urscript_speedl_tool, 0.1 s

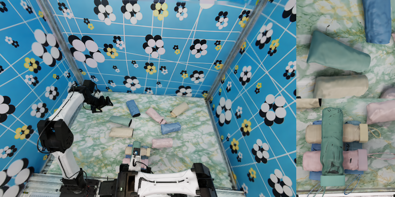R -42 680 154, 7 80 59, 99 0 -12, 91. L -276 687 525, 43 87 24, 86 -47 21, 92. Camera 874, 1 74 67, 100 -2 0

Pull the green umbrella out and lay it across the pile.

speedl(in_tool([0.000, 0.000, 0.000, 0.00, 0.00, 0.00]), a=5) # right
rq_move(0) # right
speedl(in_tool([0.000, 0.000, 0.000, 0.00, 0.00, 0.00]), a=5) # left
rq_move(1) # left
